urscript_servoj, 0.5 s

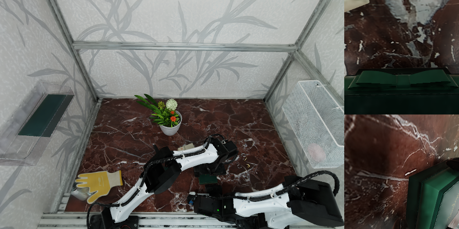R joints 80 84 27 -19 42 -21, 149 -110 22, 69 4 -73, 72 9 69, 0. L joints -62 137 116 -69 0 -67, 215 -104 32, 0 0 -100, 8 -100 0, 95. Camera -114 75 885, 63 -1 -77, 0 -100 1
servoj([1.3969, 1.4673, 0.4674, -0.3402, 0.7399, -0.3671]) # right
rq_move(255) # right
servoj([-1.0795, 2.3891, 2.0209, -1.1999, -0.0076, -1.1706]) # left
rq_move(1) # left

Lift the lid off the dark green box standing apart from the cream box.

servoj([1.3671, 1.4866, 0.4726, -0.2862, 0.7334, -0.4034]) # right
servoj([-1.0810, 2.3990, 2.0321, -1.2105, -0.0087, -1.1690]) # left
rq_move(14) # left
